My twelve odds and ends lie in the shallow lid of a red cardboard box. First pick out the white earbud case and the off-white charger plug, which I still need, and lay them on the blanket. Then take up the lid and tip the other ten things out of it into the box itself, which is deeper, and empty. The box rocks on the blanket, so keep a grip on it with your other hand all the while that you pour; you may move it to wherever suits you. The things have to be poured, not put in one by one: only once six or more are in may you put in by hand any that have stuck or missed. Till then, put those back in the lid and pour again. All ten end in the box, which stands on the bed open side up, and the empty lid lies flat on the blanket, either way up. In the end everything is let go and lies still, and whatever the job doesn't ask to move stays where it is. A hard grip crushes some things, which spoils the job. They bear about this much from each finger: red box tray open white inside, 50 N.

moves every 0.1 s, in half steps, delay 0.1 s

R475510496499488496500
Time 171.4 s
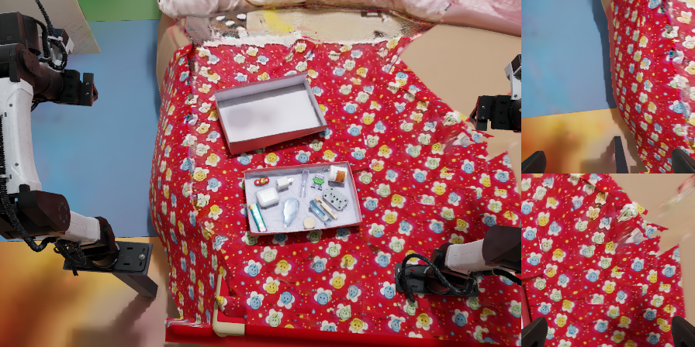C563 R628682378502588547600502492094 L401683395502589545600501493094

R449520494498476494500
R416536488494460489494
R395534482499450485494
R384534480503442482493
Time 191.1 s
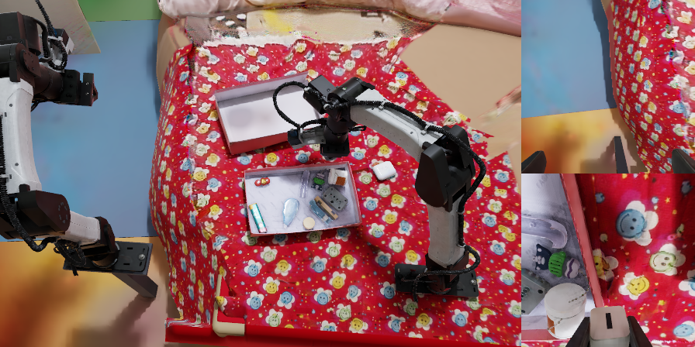C563 R551737387499600501507500600027 L401683395502589545600501493094

R633448565502558499500
R618458564504552499500
R582486551506538498500
R557514538505528496500
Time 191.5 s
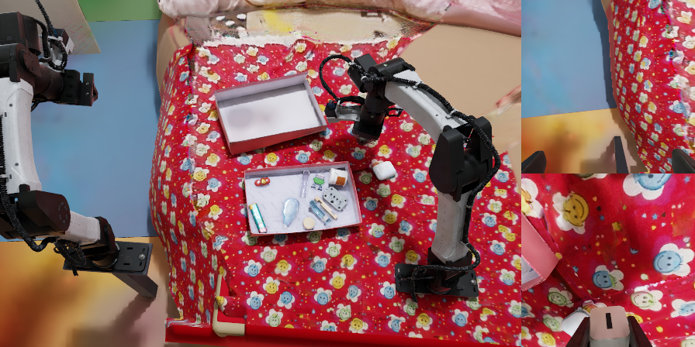C563 R573736398499600496536504593027 L401683395502589545600501493094

R529532524508516497500
R511546520510510499500
R501538523515506499500
R497524530517504501500
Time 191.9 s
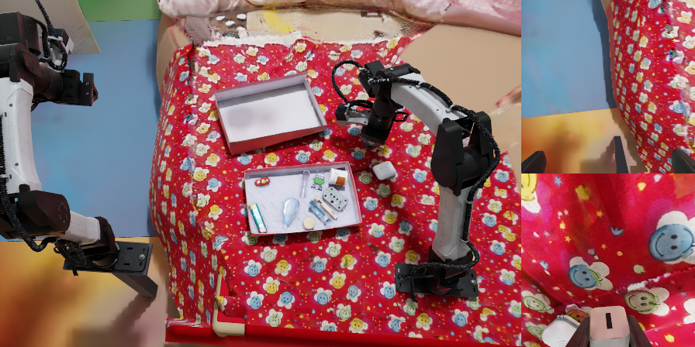C563 R579748397501599490544509589027 L401683395502589545600501493094

R494504534520504502500
R497492535519504500500
R496492531519502500505
R496494531519502500500
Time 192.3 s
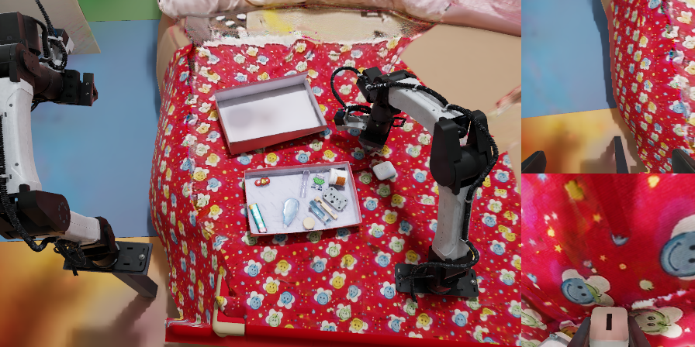C563 R579750397500600490544509589025 L401683395502589545600501493094

R496494531519504500523
R497494530517504501523
R498488532516504499514
R503488535518502496500
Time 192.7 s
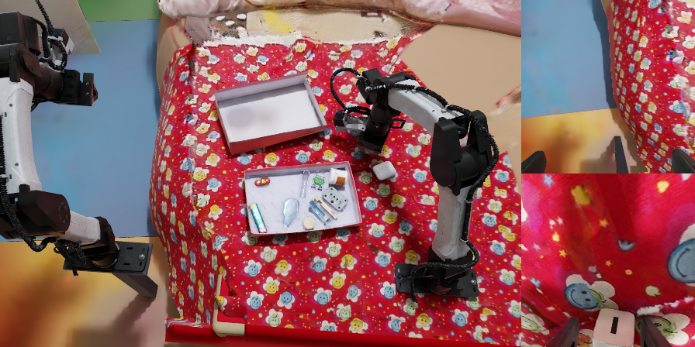C563 R578751397499599490544510589047 L401683395502589545600501493094

R501488535518502496500
R501488535518502496500
R501488535518502496500
R501488535518502496500
R501486535518502496500
R501488535518502496500
R501488535518502496500
R501488535518502496500
R501488535518502496500
R501488535518502496500
R501488535518502496500
R501488535518502496500
R501488535518502496500
R501488535518502496500
R501488535518502496500
R503480528518502496500 L526510502499510498500
R504472524518502496500 L551520502501518497500
R506450519518502496500 L588536504501532496490
R506426513518502496500 L609540506504538492490
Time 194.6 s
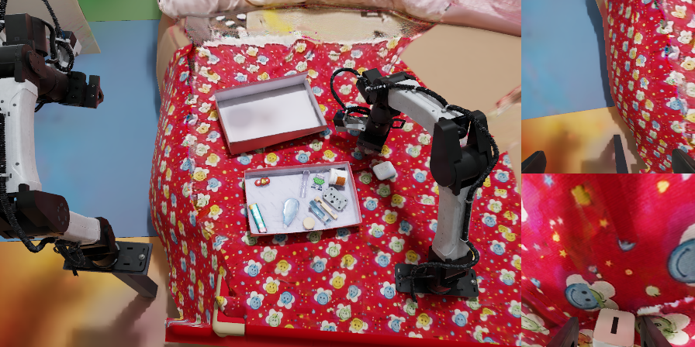C563 R578751397499599490544510589047 L406686395506590543599500487092

R506396511520506497500 L623538510509542491487
R502368506523510501500 L633538513513544487492
R497358492531522504500 L638538517512546485488
R491358480537530509500 L644538520511546484492
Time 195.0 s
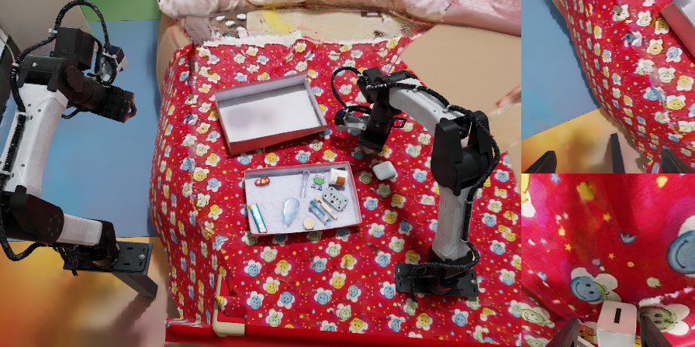C563 R578746396498600492547508588047 L428697394519591537591498459075

R483390455540544514495 L644538522511546482489
R476428441540552520495 L647548523506548481492
R469452445546560525492 L649554522504548482488
R462454462554566528494 L651552522507550483492
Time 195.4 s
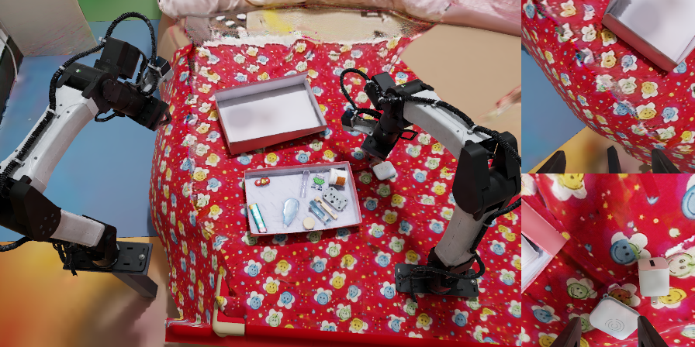C563 R577739384494600500561504579042 L446704395531589533580494440062

R456448477561570530493 L654548518507554483489
R455444485563572532500 L653548517509556482492
R458444489566576533494 L653548517506556481488
R463446491566578533495 L655542516508556480492
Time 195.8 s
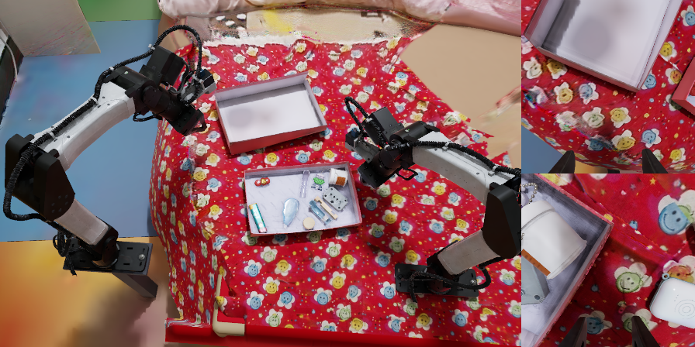C563 R572742368488598518582500558032 L471717396543588520559489420046

R466446492564580534494 L653532517510556480490
R467442496563580536500 L651520517511554477493
R470438506560574535495 L632510515511548477492
R477436512556570536500 L611508511508542480495
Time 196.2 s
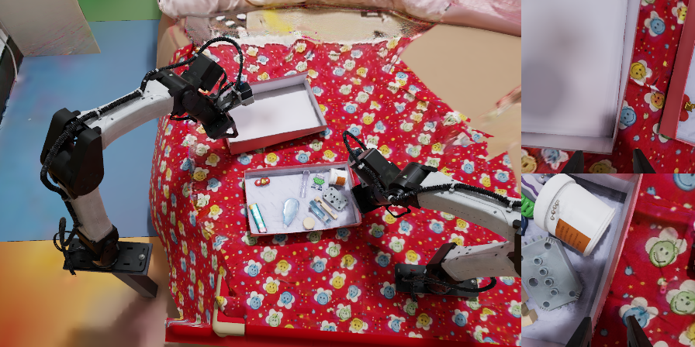C563 R568744358489593535593497537026 L489725397550586510540487409036

R485432530549556532500 L573498505507530483500
R492432540541542528500 L547490503506520485500
R494430544535530524500 L527484499504514488500
R492432540532520521500 L523484501503510491500
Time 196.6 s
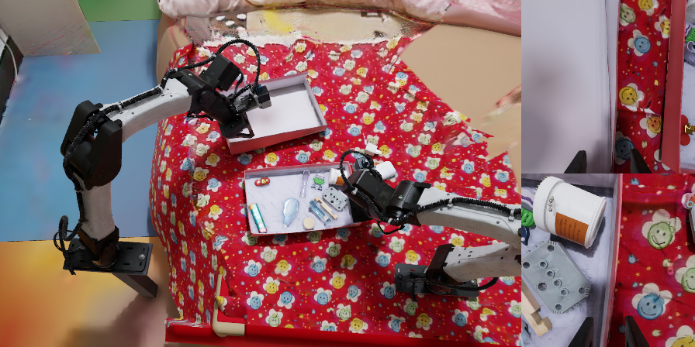C563 R566744356492588546598499518024 L498727398555584505528488405033

R491434537529514518500 L522486501501508491500
R489434535529512518500 L522486501501508491500
R490442533526510515500 L517490501502506493500
R492454526520506510500 L512498498
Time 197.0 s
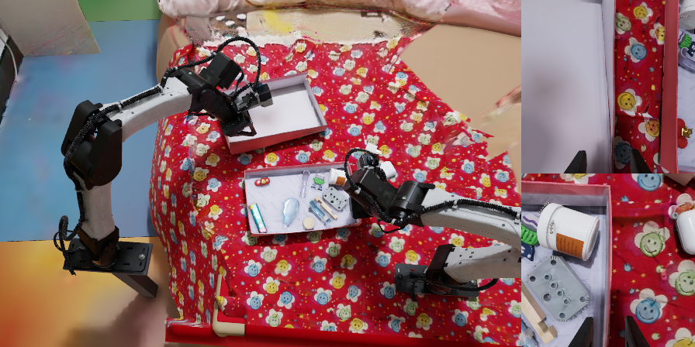C563 R566741358491585552599503513024 L499725399557582505526488404033

R494468519515504506500 L506502498
R492476513509502503500
R492484507
R495490504
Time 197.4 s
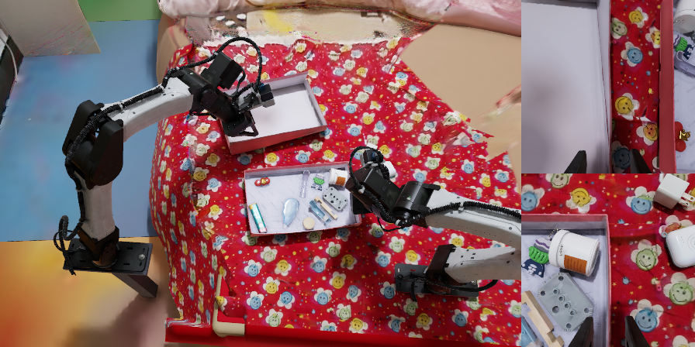C563 R565736361490580559599505511024 L500725398558581504524488404033

hold
hold
hold
R497516505499498503500 L499516498
R496530512501498504500 L501530497499500503500
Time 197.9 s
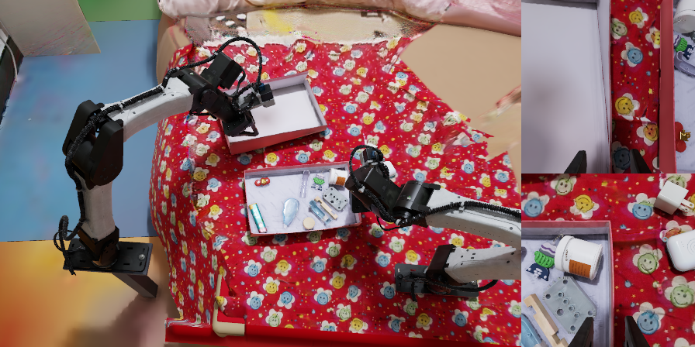C563 R565735361489580560599505511024 L501725399559581504524488404033

R494554515 L504554494
R500580513500496500500 L503576491495500504500
R505594509496494495500 L501584489494500506500
R503590508496494495500 L500576494495498504500
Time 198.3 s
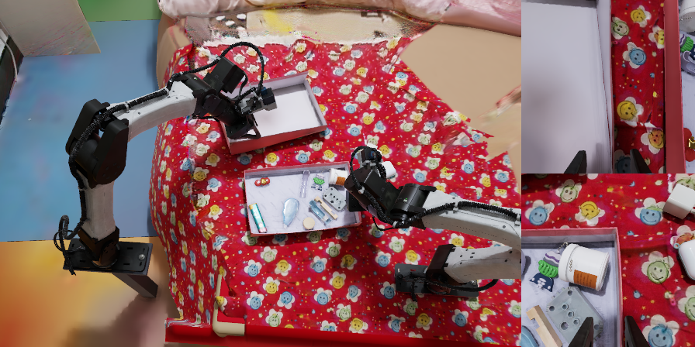C563 R564740364487577562599509510024 L502731398559581504523488403033

R498570507495494497500 L501554496
R499556503496494499500 L498540494
R501542497495494497500 L496526495
R506538494494494496500 L494522494
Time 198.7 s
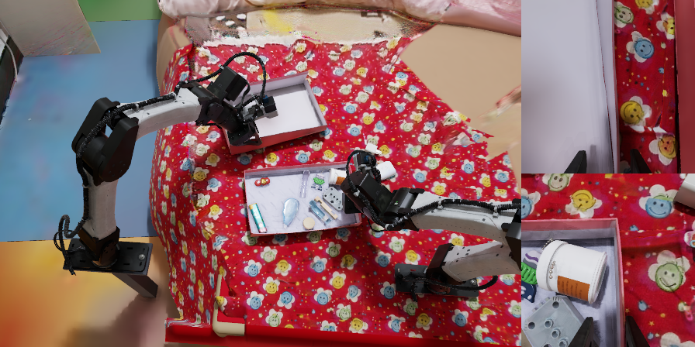C563 R563746366486576563599510510024 L503737399559581504522488403033

R511538490492494494500 L491522492495496504500
R515538487491494492500 L490524489496498506500
R516540486491494491500 L490524489494498506500
R516540484491494491500 L491522491496496506500
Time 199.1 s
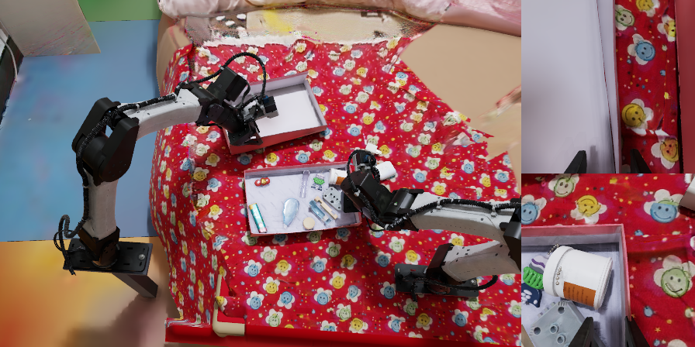C563 R562747367484575564599511511024 L503738399560580504522489403033

R515534487491496491481 L492514494497496503468
R508520491494496494481 L495508497499496503468
R503508497497498499492 L497498503501498502486
R501506496 L497498503
